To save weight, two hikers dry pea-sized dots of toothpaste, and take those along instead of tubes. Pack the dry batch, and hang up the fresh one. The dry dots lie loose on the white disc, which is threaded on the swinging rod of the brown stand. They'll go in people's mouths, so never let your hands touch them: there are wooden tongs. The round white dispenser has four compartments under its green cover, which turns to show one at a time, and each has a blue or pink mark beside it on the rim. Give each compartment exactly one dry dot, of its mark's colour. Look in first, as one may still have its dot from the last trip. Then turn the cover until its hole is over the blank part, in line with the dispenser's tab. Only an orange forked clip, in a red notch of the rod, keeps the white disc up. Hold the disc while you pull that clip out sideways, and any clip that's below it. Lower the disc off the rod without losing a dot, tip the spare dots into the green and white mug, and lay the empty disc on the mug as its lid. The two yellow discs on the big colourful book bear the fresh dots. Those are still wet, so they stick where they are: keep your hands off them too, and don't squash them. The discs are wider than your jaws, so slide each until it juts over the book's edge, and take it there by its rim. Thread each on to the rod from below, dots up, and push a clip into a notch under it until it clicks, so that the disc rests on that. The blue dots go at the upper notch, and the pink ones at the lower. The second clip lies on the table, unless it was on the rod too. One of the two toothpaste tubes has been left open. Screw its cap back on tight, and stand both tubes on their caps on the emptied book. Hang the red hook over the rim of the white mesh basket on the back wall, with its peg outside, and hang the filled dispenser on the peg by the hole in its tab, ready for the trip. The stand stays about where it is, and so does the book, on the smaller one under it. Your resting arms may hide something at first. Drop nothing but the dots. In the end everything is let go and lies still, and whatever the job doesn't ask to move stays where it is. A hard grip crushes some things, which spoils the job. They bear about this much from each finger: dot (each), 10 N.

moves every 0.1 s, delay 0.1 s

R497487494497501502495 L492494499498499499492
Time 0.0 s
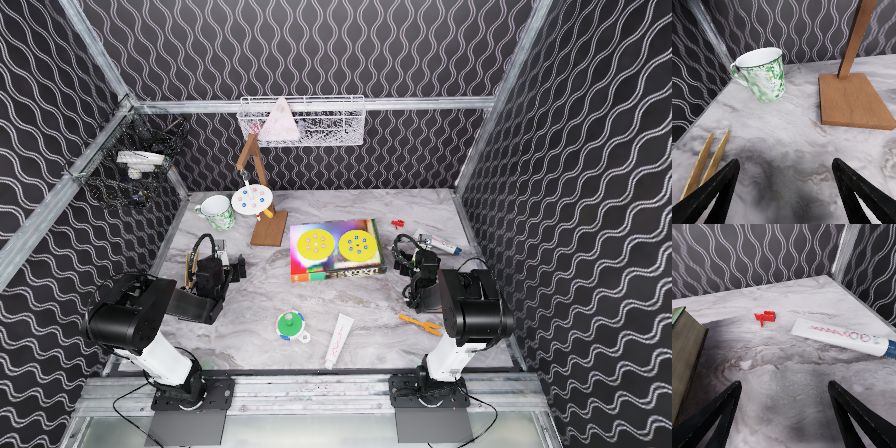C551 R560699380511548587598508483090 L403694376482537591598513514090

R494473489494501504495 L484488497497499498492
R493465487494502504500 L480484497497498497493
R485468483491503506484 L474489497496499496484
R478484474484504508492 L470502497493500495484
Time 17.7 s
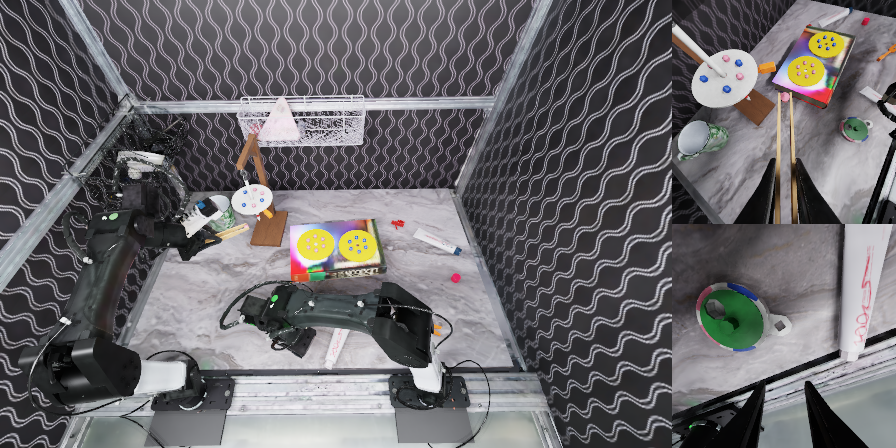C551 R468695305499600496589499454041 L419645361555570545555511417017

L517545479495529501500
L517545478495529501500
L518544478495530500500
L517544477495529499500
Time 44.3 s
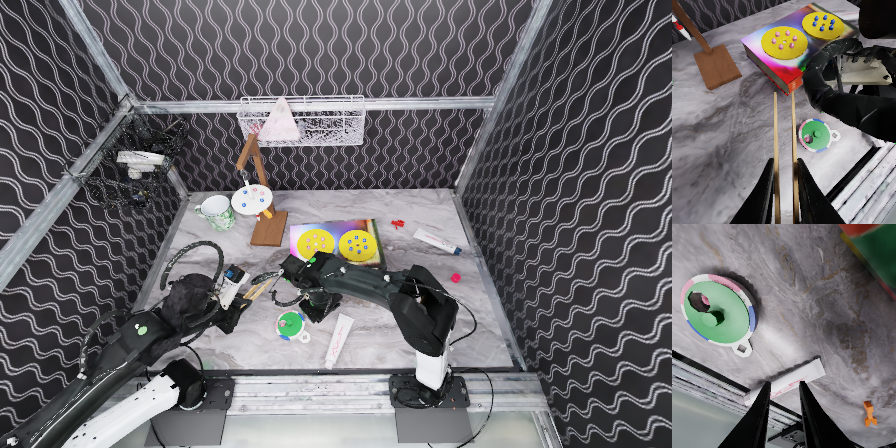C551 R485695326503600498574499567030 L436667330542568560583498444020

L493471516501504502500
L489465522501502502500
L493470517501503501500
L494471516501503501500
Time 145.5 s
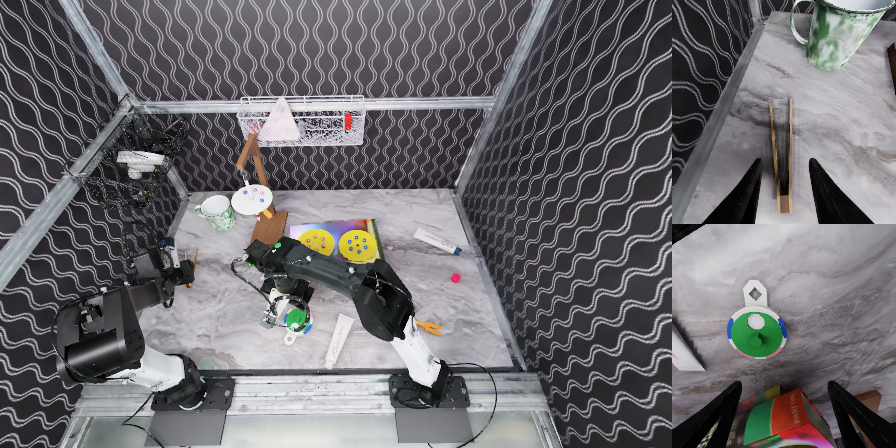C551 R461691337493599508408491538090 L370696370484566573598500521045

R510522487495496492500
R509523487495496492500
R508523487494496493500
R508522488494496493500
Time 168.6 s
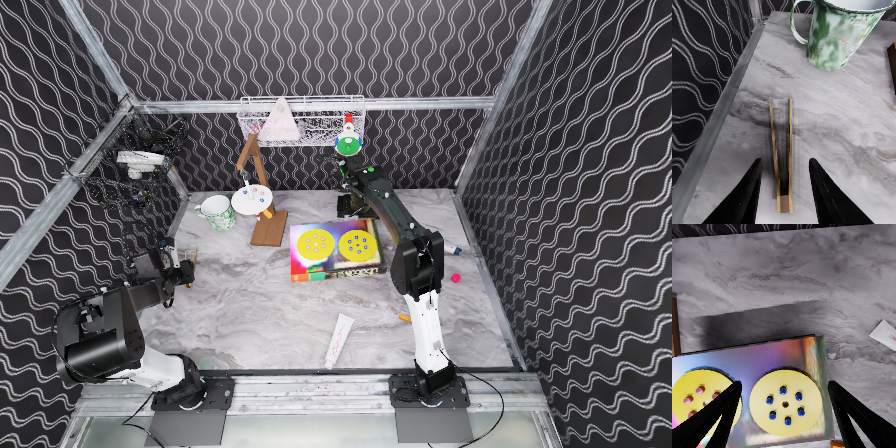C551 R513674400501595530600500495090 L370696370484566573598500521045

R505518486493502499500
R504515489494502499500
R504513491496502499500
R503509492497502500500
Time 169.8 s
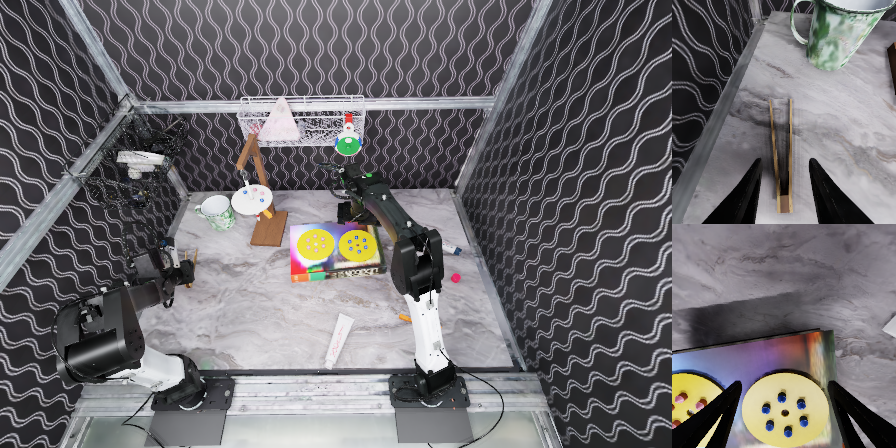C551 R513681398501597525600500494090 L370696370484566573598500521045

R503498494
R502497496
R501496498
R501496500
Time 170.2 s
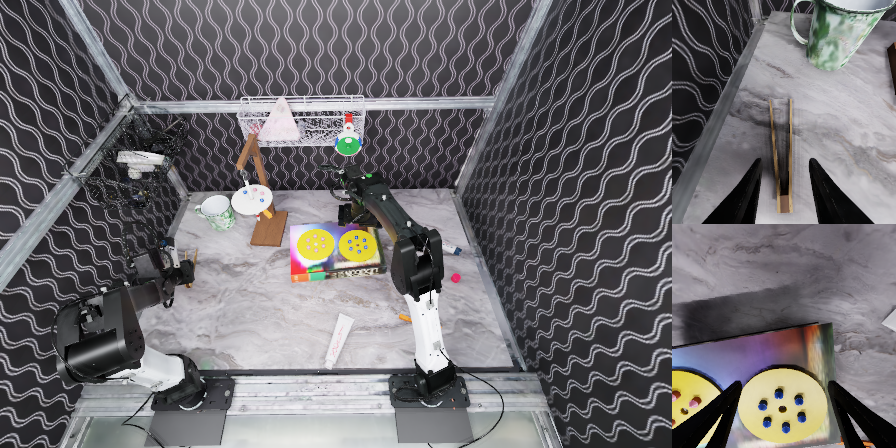C551 R514682396503598522600499494090 L370696370484566573598500521045

R500496500
R500496501
R500496501
R500498501
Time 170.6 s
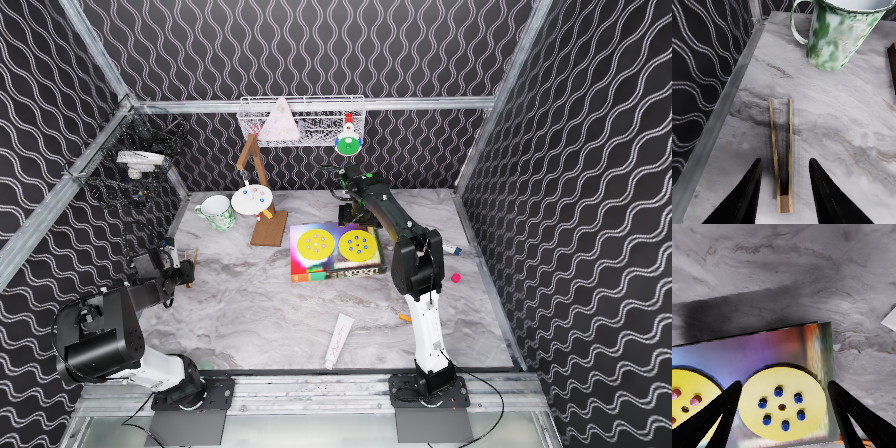C551 R514681396502597522600499493090 L370696370484566573598500521045

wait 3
R499506501497500500500
R499512501493500501500
R498518502489500501500
R497529502485500501500
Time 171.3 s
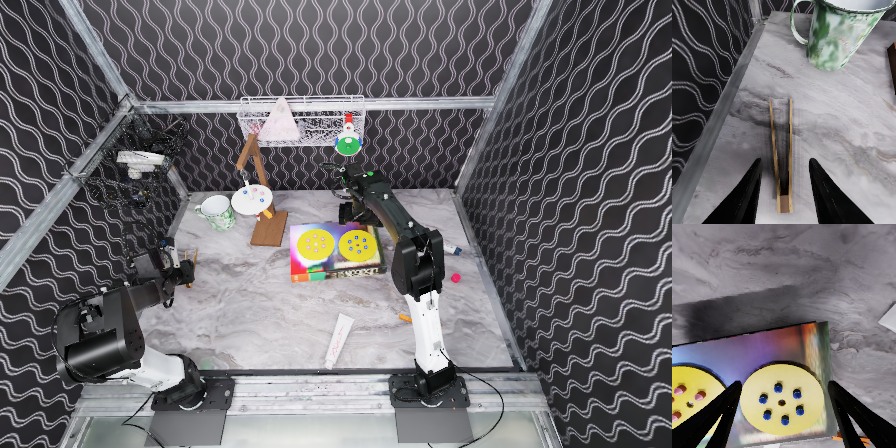C551 R514679396502598522600500493090 L370696370484566573598500521045

R497535497485499500500
R498534492487499499500
R498525491491498499500
R498521495494499499500
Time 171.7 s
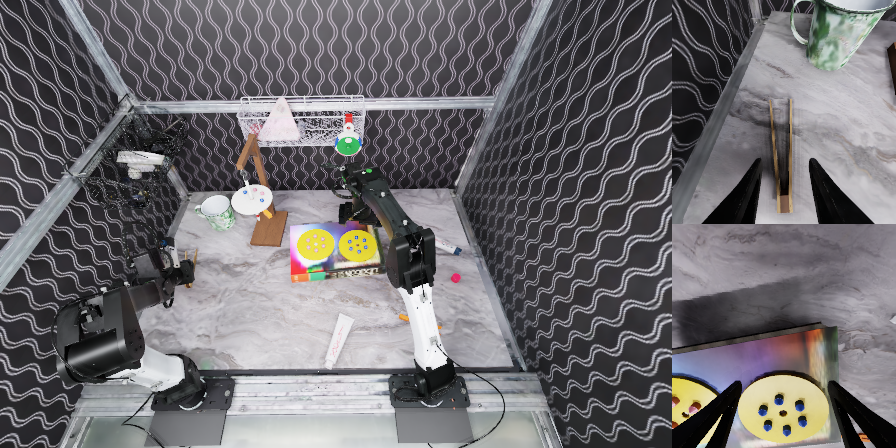C551 R514684397501599514600500492090 L370696370484566573598500521045

R498523496495499499500
R497524497495499499500
R497520499497499500500
R496515502
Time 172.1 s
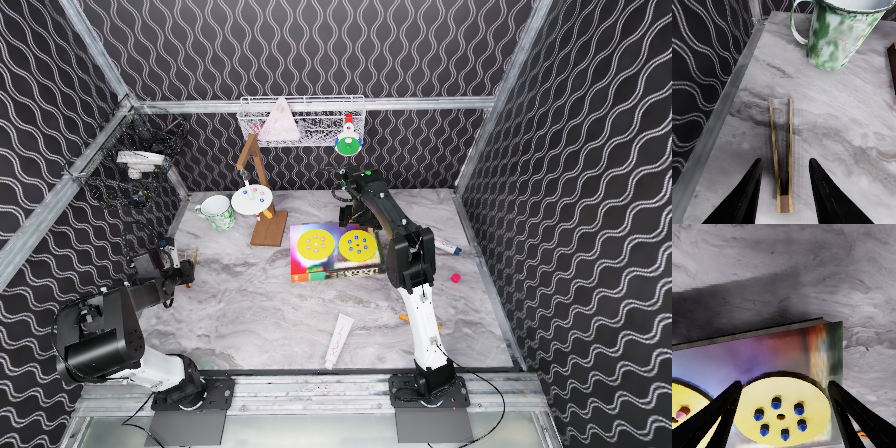C551 R515686396502599511600499492090 L370696370484566573598500521045

R496514501
R496510502
R496509495
R495509488
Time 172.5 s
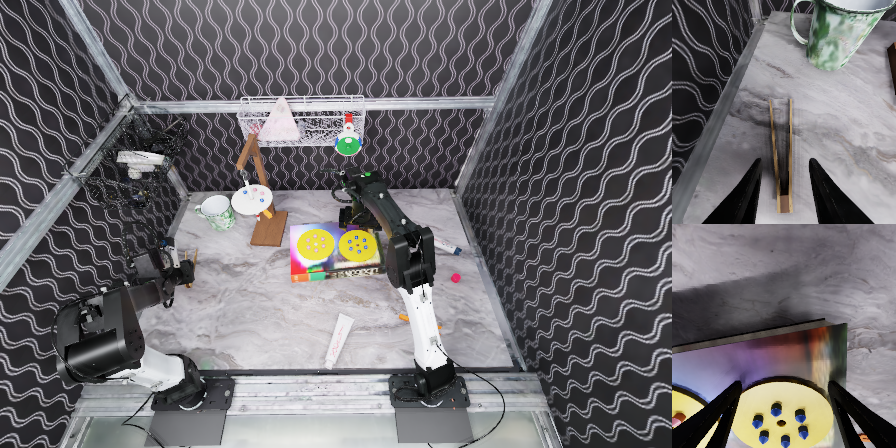C551 R515688396502599511600499492090 L370696370484566573598500521045

R495507482
R495506479
R495506477
R493506476497499500500
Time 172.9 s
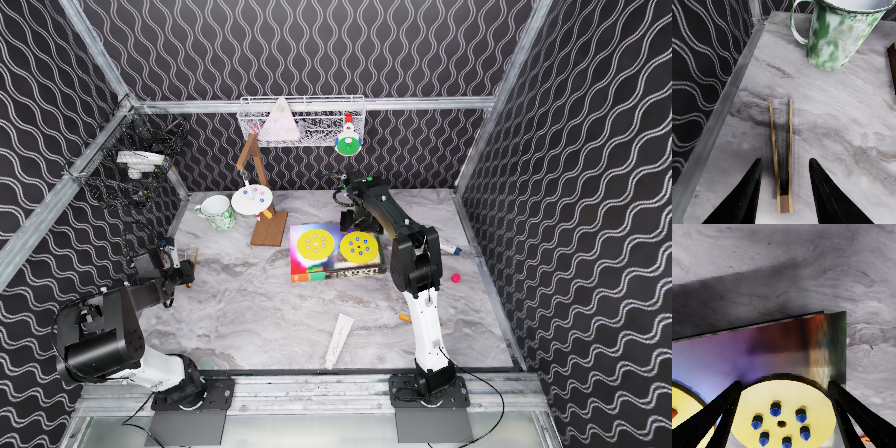C551 R516688393501599513600500492090 L370696370484566573598500521045

R492506474497499500500
R492506474497499500500
R492506474497499500500
R492506474497500500500
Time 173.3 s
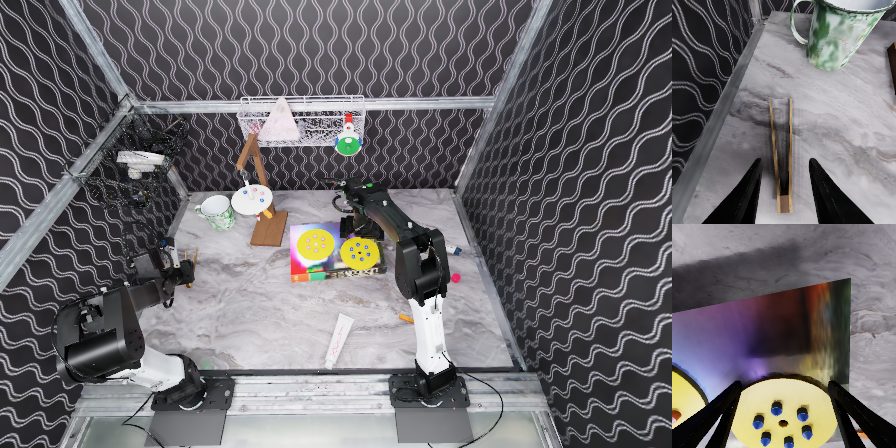C551 R515688386502599513600499492090 L370696370484566573598500521045

R492504479497500500500
R493502482497500500500
R494502488497499500500
R495502490497499500500
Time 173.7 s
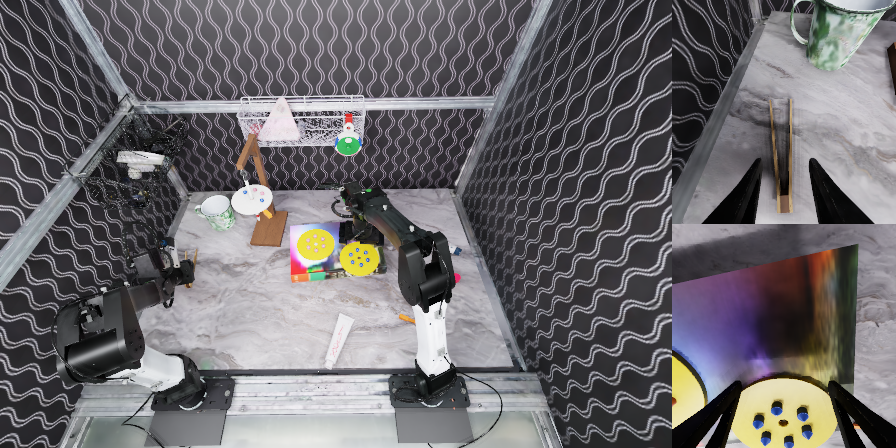C551 R515688382502599513600499492090 L370696370484566573598500521045

R495503491497499500500
R494503491497499500500
R495503491497499500500
R495503492
R496495498
R497487505
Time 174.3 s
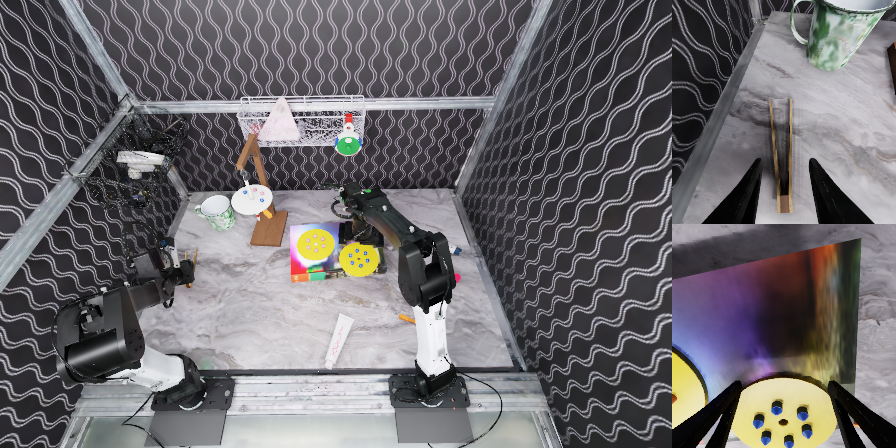C551 R514688381502599512600499493090 L370696370484566573598500521045

R498472509
R500464511
R499472507499497498492
R499483504499493498492
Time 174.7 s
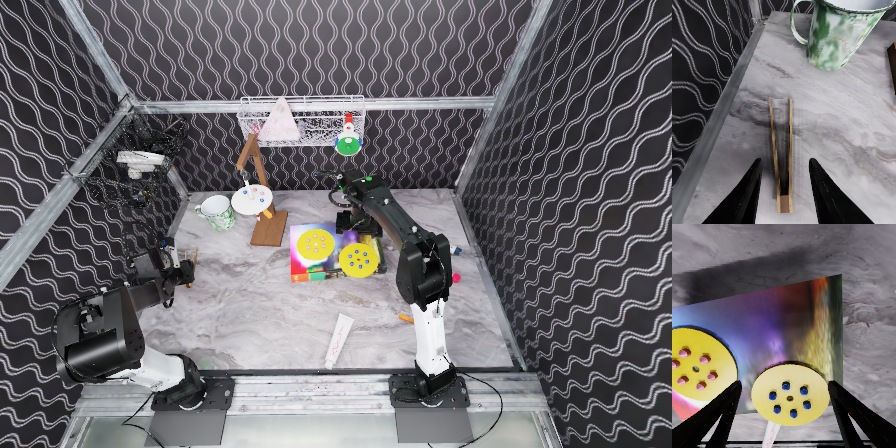C551 R512676384498599515600503493088 L370696370484566573598500521045

R493501505501487497484
R486512509504481498484
R479518515508477499484
R476519519511475500484
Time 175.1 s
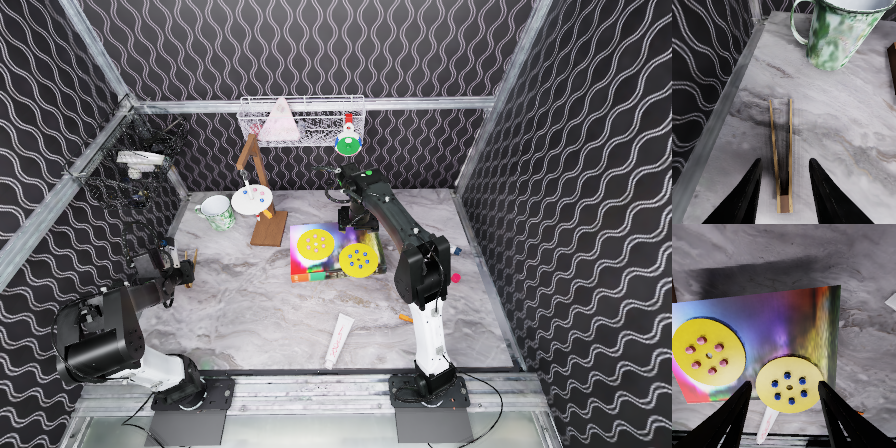C551 R510674383498599515600501504067 L370696370484566573598500521045

R476511523515476502484
R478503525516478504484
R480496524516481504484
R485491522514487504484
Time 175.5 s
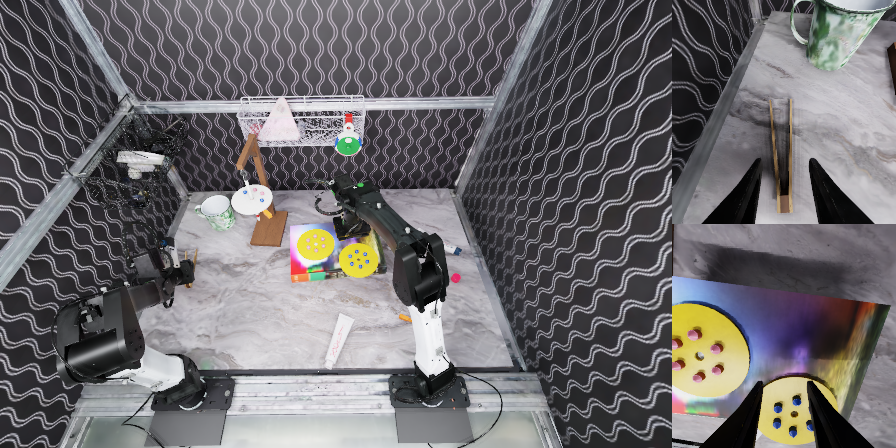C551 R505682385495598519597500525043 L370696370484566573598500521045

R486492519513489503484
R487494517511490503484
R488495515511489503484
R488495515510489503487
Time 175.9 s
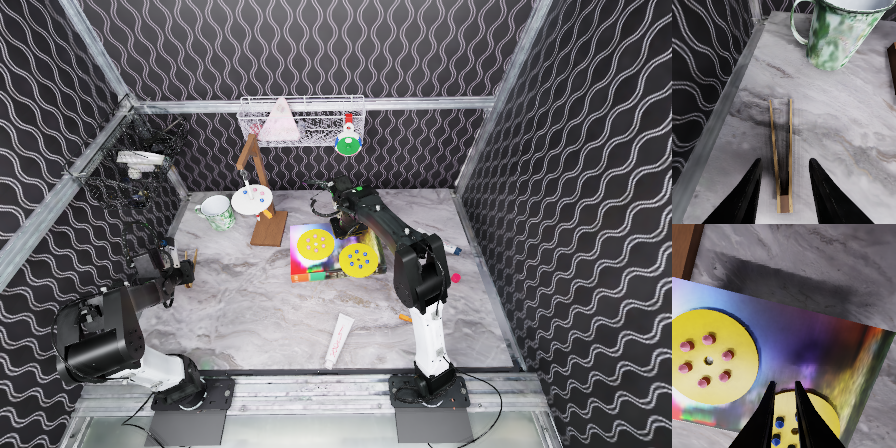C551 R502683387491596525594500534018 L370696370484566573598500521045

R488495515510489503492
R488493516510491503500
R490492514509493503500
R492491512508495502500
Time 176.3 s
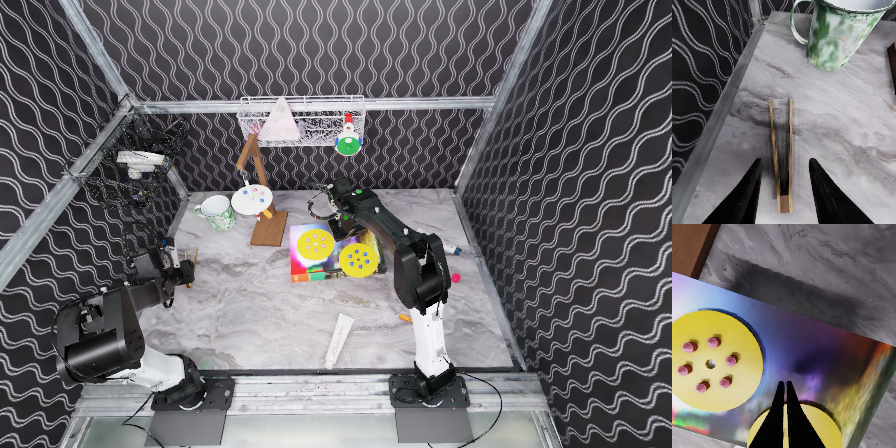C551 R500684389488595528591500541004 L370696370484566573598500521045

R494490510507496502500
R495490510506497502500
R496491509506498502500
R496491509505498502500
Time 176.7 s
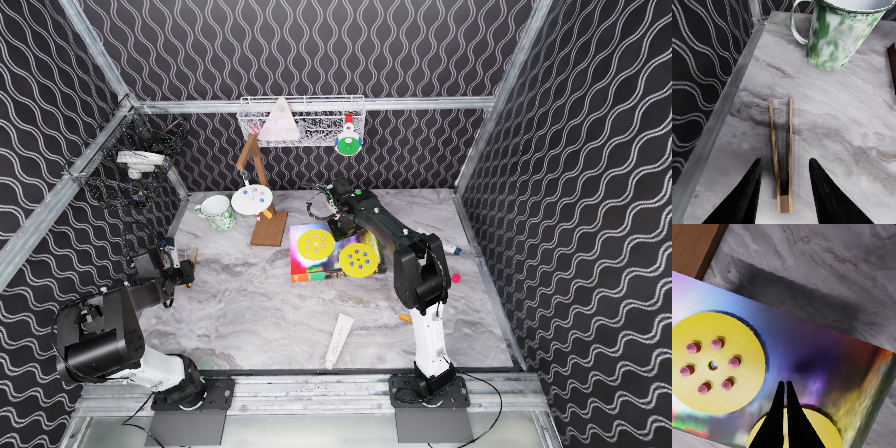C551 R499684389487595529590499544004 L370696370484566573598500521045

R497492508505499502500
R498494506503499501500
R499496504
R500498502
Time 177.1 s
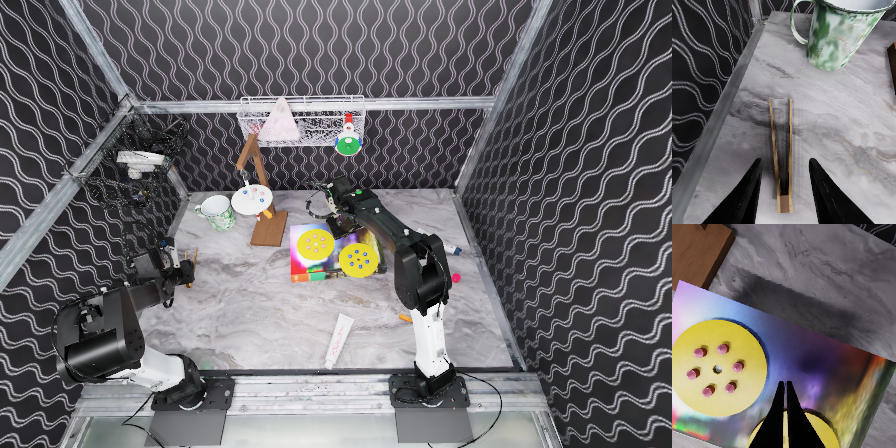C551 R498682391485593533589499545004 L370696370484566573598500521045

R500498502
R500498502
R500498502
hold
hold
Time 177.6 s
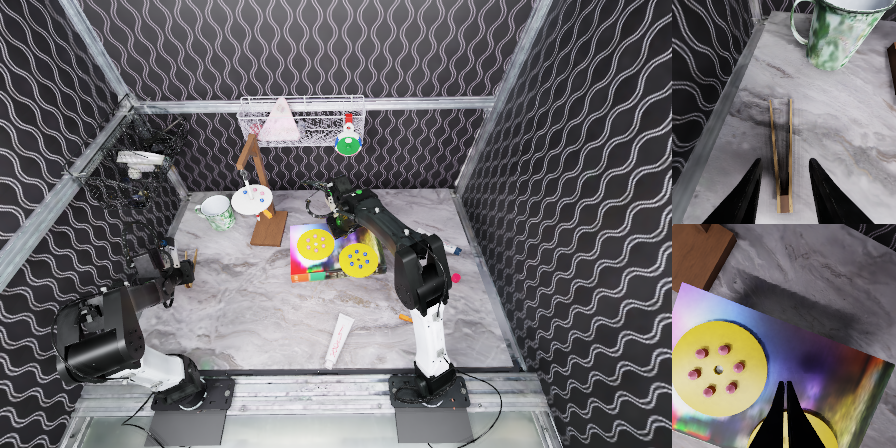C551 R498682391484593533589499545004 L370696370484566573598500521045

hold
R501503499
R501503499
R501503499
R498513497499500500496
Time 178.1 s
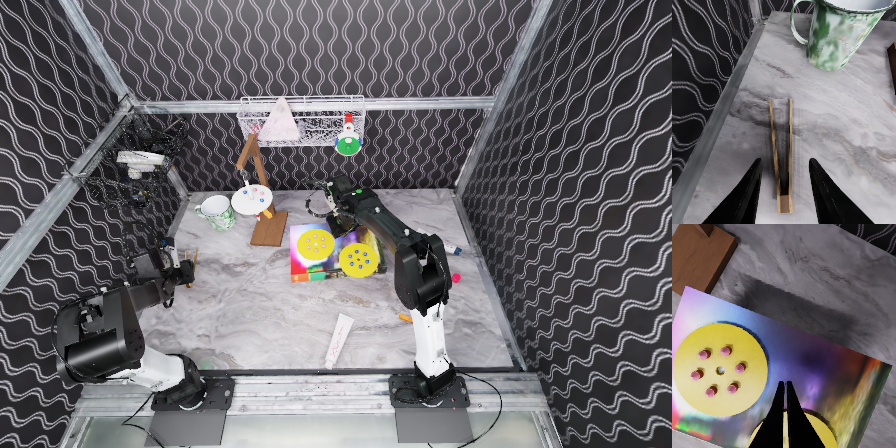C551 R498681392484593534589499545004 L370696370484566573598500521045

R495522496
R495524496
R495520496
R495514499
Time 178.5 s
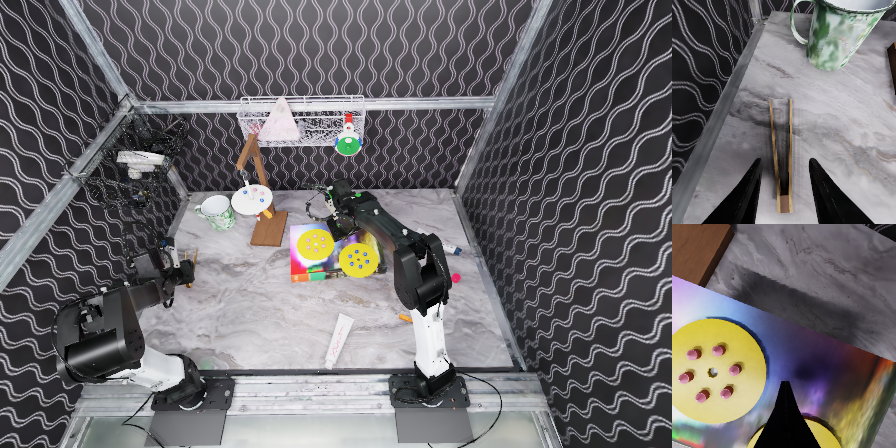C551 R498685391485593533589499546000 L370696370484566573598500521045

R496514499
R497514498
R497515498
R497513498
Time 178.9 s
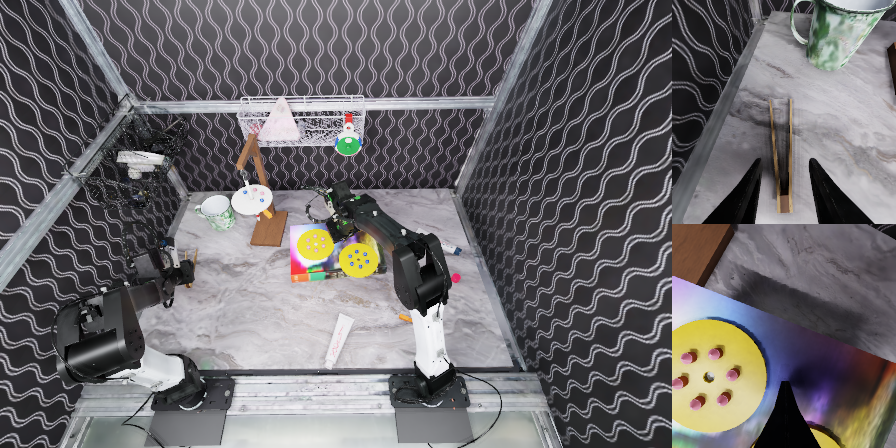C551 R497687391484593534589499546000 L370696370484566573598500521045

R497511497
R498511497
R498511496
R493511494
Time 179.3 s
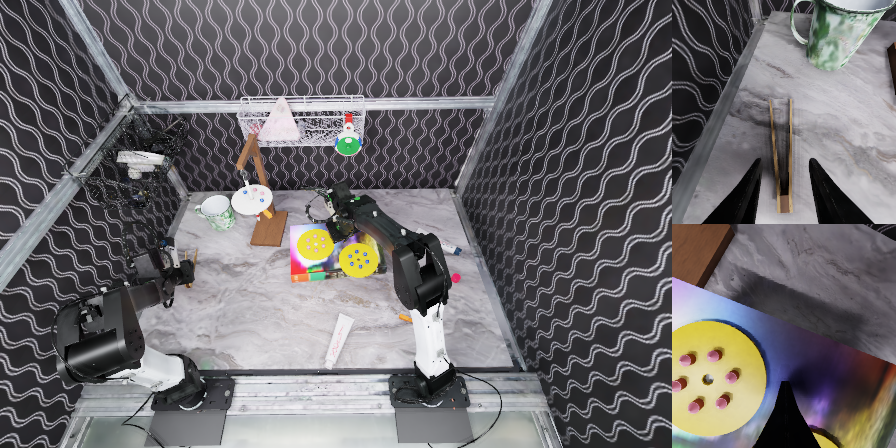C551 R497687392484592534589499546000 L370696370484566573598500521045

R489511493
R486509492
R487508494
R490508496
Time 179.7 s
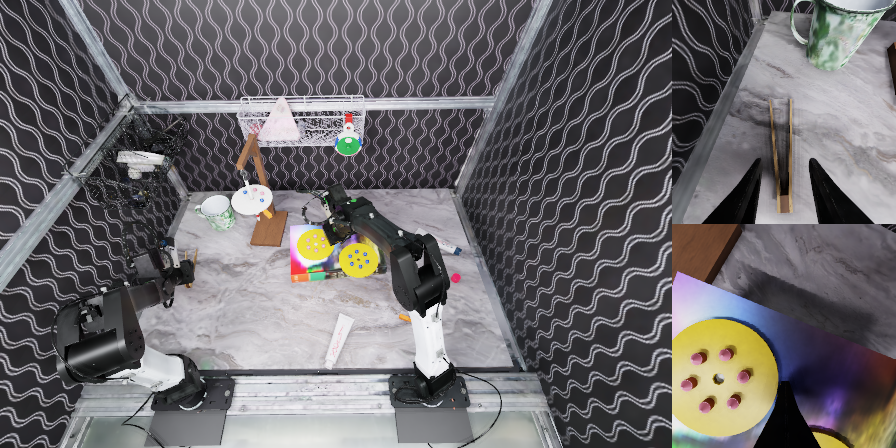C551 R493688389483593534588500547000 L370696370484566573598500521045

R492508497
R491508497
R489508497
R491508498
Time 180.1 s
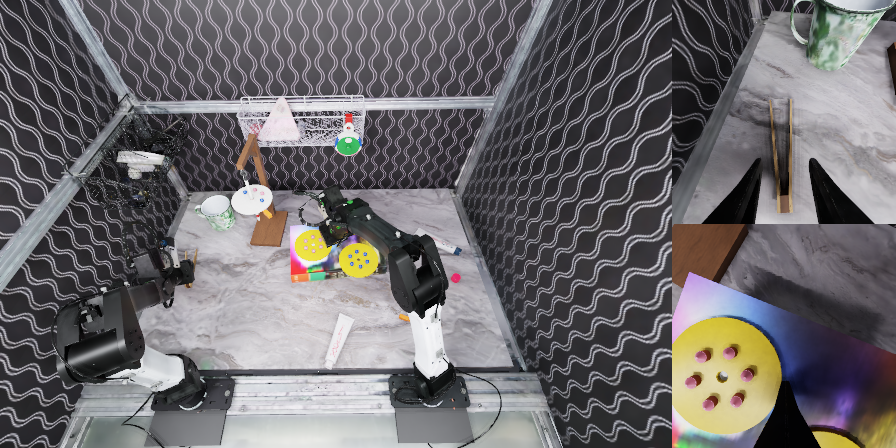C551 R491688388482593533589500546000 L370696370484566573598500521045

R494508500
R497509501
R498509502
R498509502
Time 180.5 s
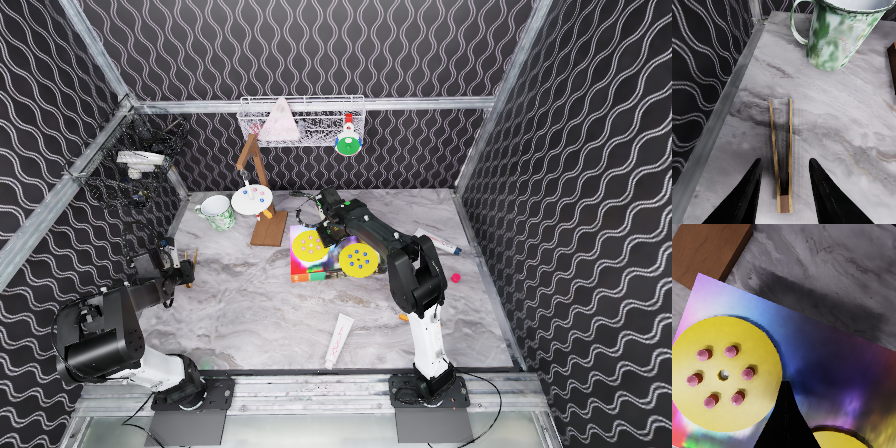C551 R490687388482593533589500546000 L370696370484566573598500521045

R498509502
R498508501
R499505500
R500505500
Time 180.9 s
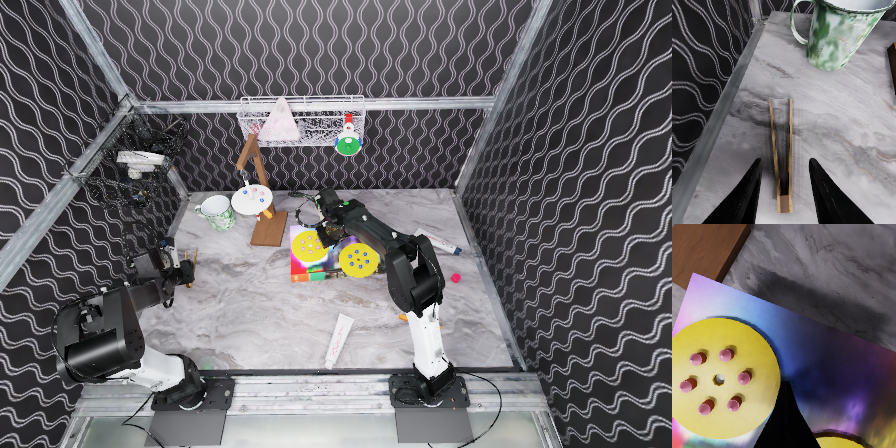C551 R490688388483593533589500546000 L370696370484566573598500521045

R500505500
R500504500
R500504500
R500504499
R501504499
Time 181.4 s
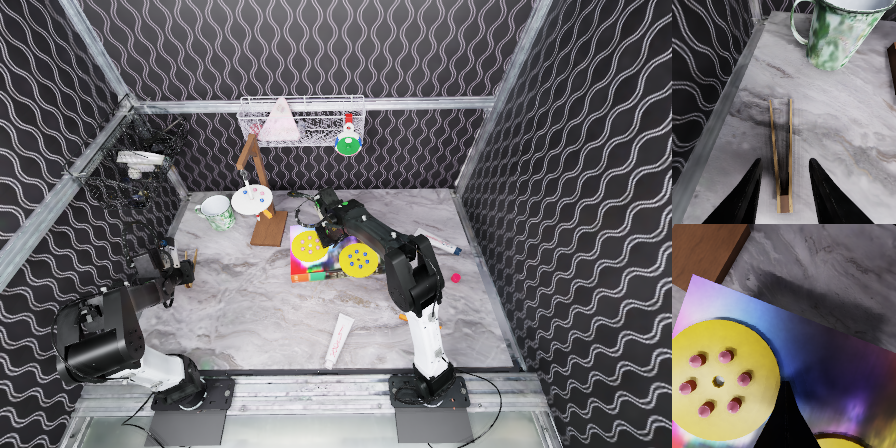C551 R489688388483593534589499545000 L370696370484566573598500521045

R501504499
R500504499
R501504499
R497504497
R493504496
R491504495
R489504495
R488504493
R488504492
